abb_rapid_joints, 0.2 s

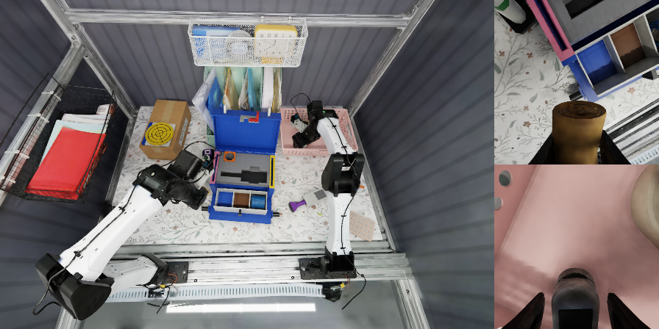R joints 1 147 134 -67 -6 -28, 539 -282 23, 18 11 -98, 48 -87 -1, 61. L joints -33 78 72 -70 0 2, 232 152 168, 19 -16 -97, -56 -83 3, 41. Camera 1 1 850, 46 -2 -89, -3 -100 1
T_ROB_R: MoveAbsJ [0.6,147.1,134.2,-67.0,-5.6,-28.3], vmax, fine, tool0;
T_ROB_R: g_MoveTo 60.8;
T_ROB_L: MoveAbsJ [-32.8,78.4,72.4,-70.3,0.2,1.8], vmax, fine, tool0;
T_ROB_L: g_MoveTo 41.3;

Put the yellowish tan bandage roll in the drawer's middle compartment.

T_ROB_R: MoveAbsJ [0.6,147.2,134.4,-67.2,-5.6,-28.3], vmax, fine, tool0;
T_ROB_R: g_MoveTo 61.5;
T_ROB_L: MoveAbsJ [-42.1,84.6,78.2,-71.0,-5.7,-18.6], vmax, fine, tool0;
T_ROB_L: g_MoveTo 35.4;
